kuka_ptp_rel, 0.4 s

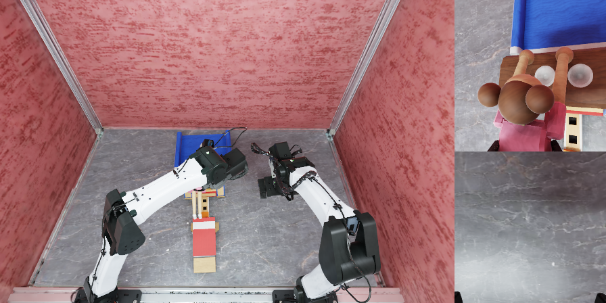R joints 13 90 69 -53 4 5, 330 -240 118, 29 0 -96, 13 -99 4, 95. L joints -53 122 123 -86 -41 -51, 342 36 199, 56 36 -75, 11 -92 -37, 36. Camera -126 -62 893, 64 0 -77, 0 -100 0

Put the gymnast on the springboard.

R: PTP_REL {A1 -0.03, A2 0.02, A3 -0.02, A4 0.05, A5 0.00, A6 -0.06}
R: GRIP(96.0)
L: PTP_REL {A1 -3.19, A2 0.14, A3 -3.29, A4 1.56, A5 -1.72, A6 -4.15}
L: GRIP(30.6)
